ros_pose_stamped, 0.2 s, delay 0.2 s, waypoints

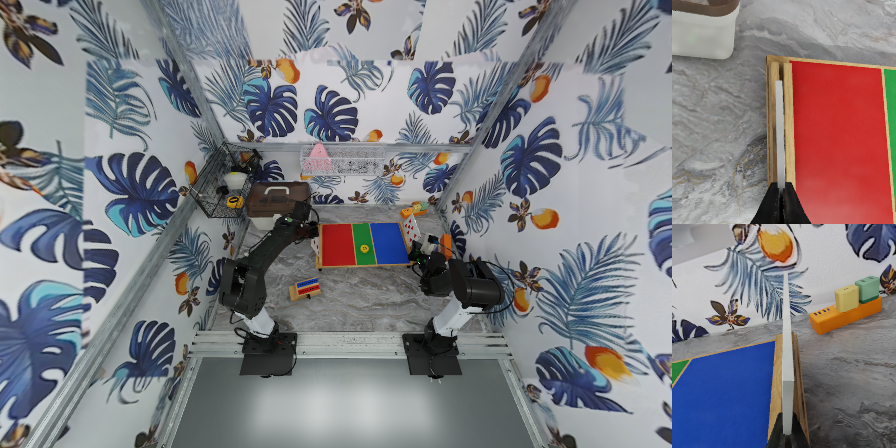R 401 -312 119, 98 9 -16, 4 -96 -26, 4. L 410 165 177, 51 -21 -83, 5 -96 27, 4. Camera -122 62 899, 63 0 -78, 0 -100 1
right_pose: {position: {x: 0.4011, y: -0.3122, z: 0.1195}, orientation: {x: -0.759, y: 0.068, z: -0.637, w: 0.116}}
right_gripper: {position: 0.0038}
left_pose: {position: {x: 0.4096, y: 0.1655, z: 0.1765}, orientation: {x: 0.956, y: 0.058, z: 0.261, w: 0.125}}
left_gripper: {position: 0.0038}

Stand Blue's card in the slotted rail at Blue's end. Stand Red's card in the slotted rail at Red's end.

right_pose: {position: {x: 0.4026, y: -0.3115, z: 0.1182}, orientation: {x: -0.753, y: 0.068, z: -0.643, w: 0.118}}
right_gripper: {position: 0.0000}
left_pose: {position: {x: 0.4122, y: 0.1639, z: 0.1699}, orientation: {x: 0.957, y: 0.053, z: 0.261, w: 0.120}}
left_gripper: {position: 0.0000}
